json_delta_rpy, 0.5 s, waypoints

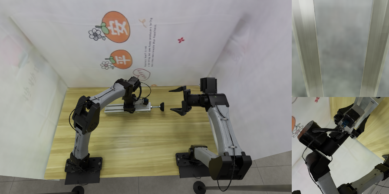R 243 -179 275, 31 83 -47, -78 -7 -63, 91. L 317 36 60, -4 -12 -99, -100 7 4, 60. Camera -131 -25 949, 51 -3 -86, -5 -100 1

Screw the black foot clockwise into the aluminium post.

{"right": {"position": {"x": 0.0, "y": 0.0, "z": 2.0}, "rotation": {"roll": -0.1, "pitch": -0.2, "yaw": 0.0}, "grip": 1.00}, "left": {"position": {"x": 2.6, "y": 11.9, "z": -34.0}, "rotation": {"roll": 4.4, "pitch": -1.2, "yaw": 3.4}, "grip": 0.21}}
